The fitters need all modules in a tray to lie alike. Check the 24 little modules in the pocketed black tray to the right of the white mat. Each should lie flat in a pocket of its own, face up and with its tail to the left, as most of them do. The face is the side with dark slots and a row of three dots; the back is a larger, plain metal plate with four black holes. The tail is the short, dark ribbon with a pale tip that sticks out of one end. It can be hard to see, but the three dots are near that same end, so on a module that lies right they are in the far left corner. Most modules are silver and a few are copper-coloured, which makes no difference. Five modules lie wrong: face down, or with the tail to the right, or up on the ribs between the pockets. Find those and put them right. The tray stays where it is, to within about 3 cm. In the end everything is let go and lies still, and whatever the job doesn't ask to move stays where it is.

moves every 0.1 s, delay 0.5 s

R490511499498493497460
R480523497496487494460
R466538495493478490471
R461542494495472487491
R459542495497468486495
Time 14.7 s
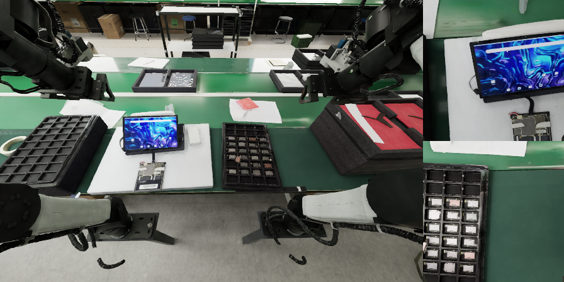C552 R581569341498589545600502501094 L420566336499587549600502500094

R460543497497467486500
R460543499498466487500
R460544500498465488500
R460548501497464489500
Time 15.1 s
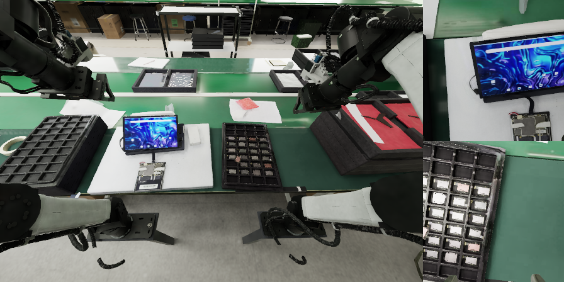C552 R573580340494593535599500517049 L420566336499587549600502500094

R458551502496464490500
R457553502496463492500
R456552502496463493500
R461544502497468495500
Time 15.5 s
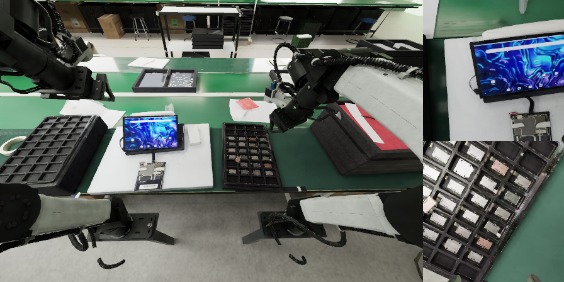C552 R558596336493597525586493551047 L420566336499587549600502500094

R466537501498472497500
R477525500500482499500
R485516499500489500500
R491511497500494500500
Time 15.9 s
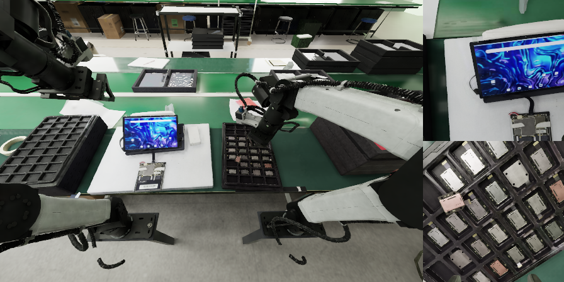C552 R543613334494599514560492580047 L420566336499587549600502500094

R493510496500496500500
R495510494499497499500
R496508494498498499500
R497506495
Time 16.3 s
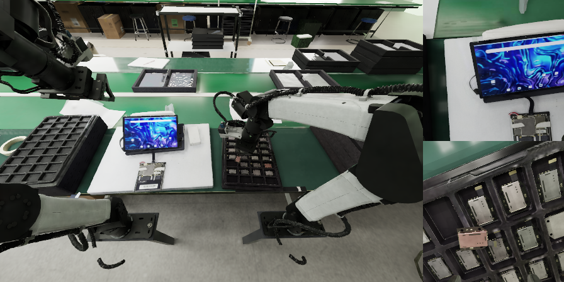C552 R534624334494599510538493592047 L420566336499587549600502500094

R499505495
R500505495
R500504495
R500504495
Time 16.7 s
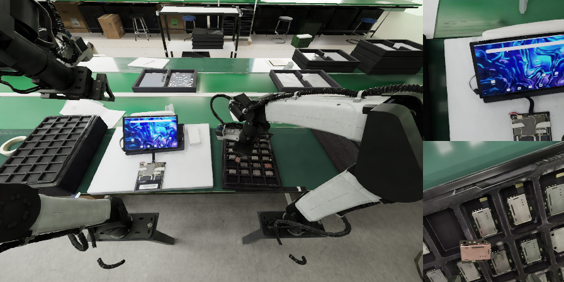C552 R532626333493599511535492593047 L420566336499587549600502500094

R500505495
R500505495
R500504495
R500505495
R500505495
R500505495
R500504495
R500504495
R500504495
R500503495
R500503495
R500503495
R500503495
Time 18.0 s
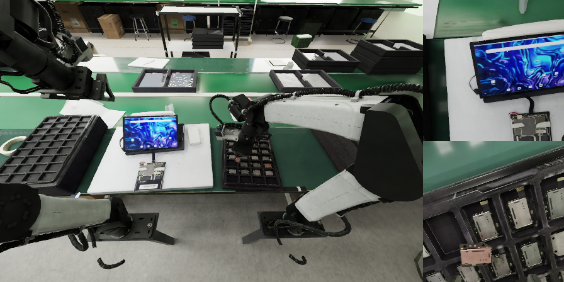C552 R531626334493599511534492594047 L420566336499587549600502500094

R501503495
R501503496
R502502497
R501502497
R501501497
R501501497
R501501497
R500503496
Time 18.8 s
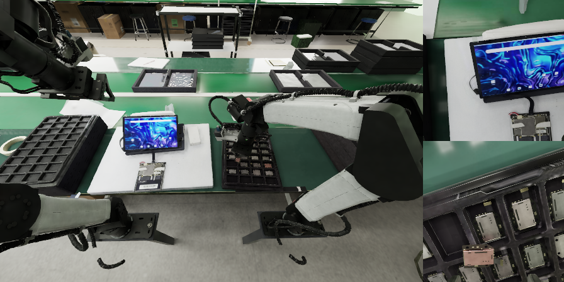C552 R531627333493599511533492594047 L420566336499587549600502500094

R499506494498500499500
R498507493
R499507495497501498500
R500507497497502498500
R500507499497502498500
R500506500498502499500
R500506500498502499500
R500506500498502499500
R501506499498501498500
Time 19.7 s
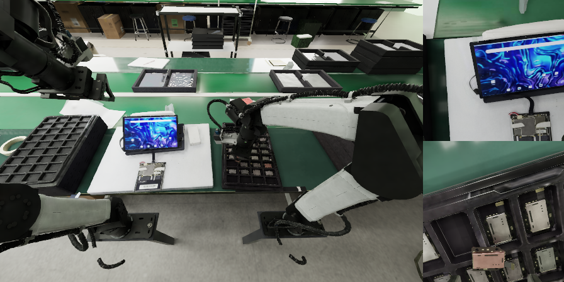C552 R531629331495600508532494595047 L420566337499587549600502500094

R501506499498501498500
R501506500498501499500
R501507499498501498500
R501507499498501498500
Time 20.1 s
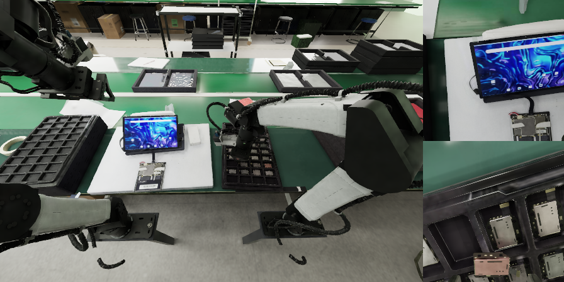C552 R531632330497600505532496595047 L420566337499587549600502500094

R501507499498501498500
R501506499498502498500
R502506499498502498500
R502504499
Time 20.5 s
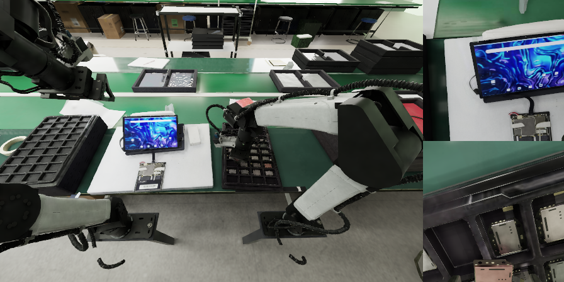C552 R531634330498600503532498595047 L420566337499587549600502500094

R500500500500500500500
hold
hold
hold
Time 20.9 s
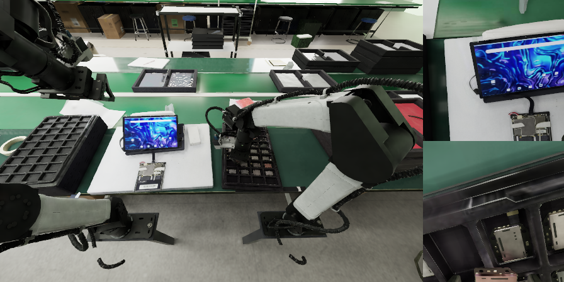C552 R531636330500600501532499595047 L420566337499587549600502500094

R500502500500500500478
R500504500500500500478
R501501500501500501488 L506501502500500497460
R502497499502500501500 L512502505500500494460
R502491498504500502500 L521504508501500488460
R502485498506500503500 L531506512501500484468
R499483510505495504507 L540509515502500478478
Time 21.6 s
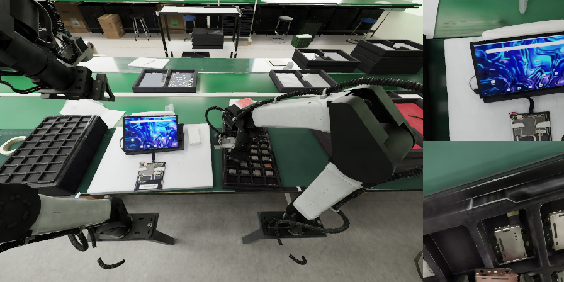C552 R531636329499600501532500595032 L420566337499587549600502500094

R496481524504490505500 L546509518503500475494
R492480540503482505500 L551511518504499471500
R490479552501477506500 L555509518505499469500
R490481553499472505500 L560508517506498466500
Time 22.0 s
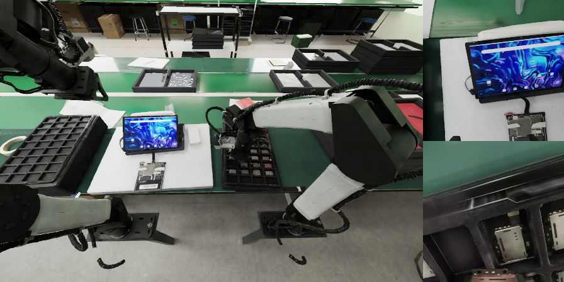C552 R531635329499600502532499595028 L422567337502587549600498500037

R492482549497469505500 L563504516508498464500
R493476538497463506500 L565504514509498462500
R495470530496459507500 L566504514509498461500
R498462514497453508500 L567504513510498460500
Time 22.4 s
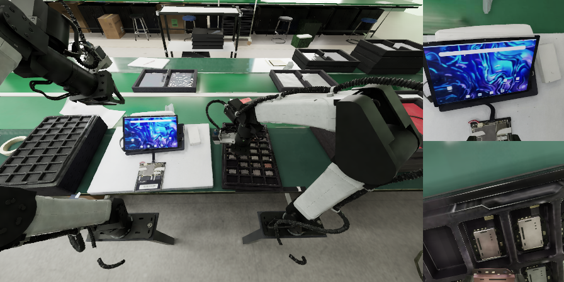C552 R529631337494600507524495597028 L434573341519586547598478501023

R500456502497449509500 L568503513511498460500
R502462490497455508500 L566502512511498460500
R502470486496463507500 L564499511512498460500
R503484484494475505500 L561496510513498460500
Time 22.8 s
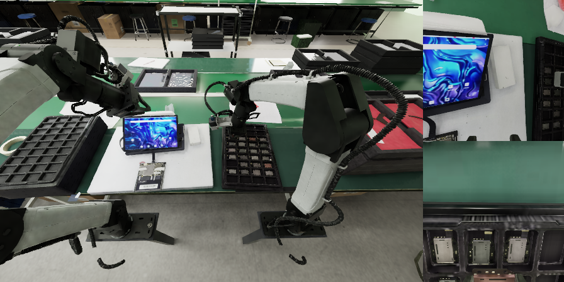C552 R526627356488599506496493600028 L451583343542576549587450503023

R503492486494485503500 L559493508514498461500
R503496489494492502500 L555490507514498462500
R503496492495496502500 L550490507513496464500
R490496486496498502500 L542487506514495467500
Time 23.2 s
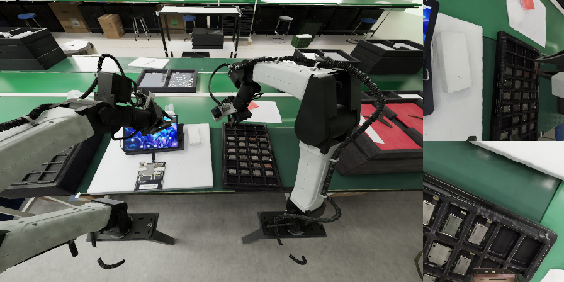C552 R524614362479598503456488589028 L470596343562559551566425505023

R478495479496499502500 L538483505514495468500
R466495470496500502500 L530478505514495471500
R458494463496501502500 L523473505514495474500
R466490470498502503500 L512464506514495479500
